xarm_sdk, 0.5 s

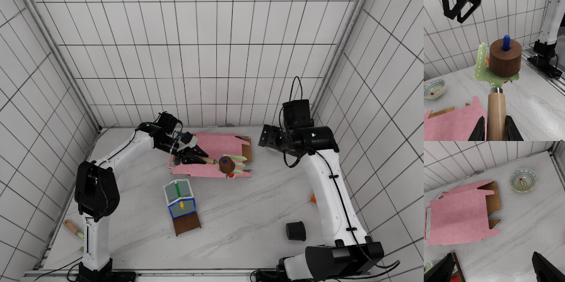R 355 -268 337, 64 7 -76, -18 -95 -24, 85. L 349 -26 249, -27 -93 -25, -95 30 -12, 23. Camera -130 -64 898, 66 1 -75, 0 -100 -1
right.set_servo_cartesian([354.9, -268.2, 337.1, -162.6, -37.0, -21.7])
right.set_gripper_position(789)
left.set_servo_cartesian([349.5, -26.0, 248.7, -154.2, -74.2, -132.6])
left.set_gripper_position(208)

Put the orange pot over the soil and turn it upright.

right.set_servo_cartesian([373.8, -316.2, 282.2, -156.7, -25.6, -47.4])
right.set_gripper_position(796)
left.set_servo_cartesian([349.4, -25.8, 248.9, -154.2, -74.2, -132.6])
left.set_gripper_position(0)
